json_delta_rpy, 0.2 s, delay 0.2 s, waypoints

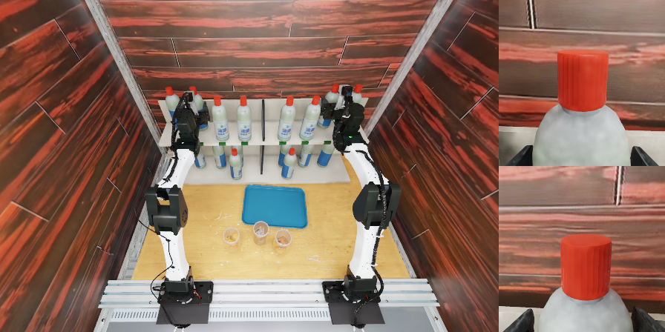R 656 -286 411, 99 8 12, 8 -100 1, 72. L 642 292 399, 99 2 11, 2 -100 1, 73. Camera -107 63 902, 63 1 -78, 0 -100 -1

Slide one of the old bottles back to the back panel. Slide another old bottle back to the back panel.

{"right": {"position": {"x": -18.0, "y": -3.0, "z": -49.1}, "rotation": {"roll": 0.0, "pitch": 4.6, "yaw": -0.1}, "grip": 0.79}, "left": {"position": {"x": -15.9, "y": -2.5, "z": -33.6}, "rotation": {"roll": 0.7, "pitch": 7.9, "yaw": -0.3}}}
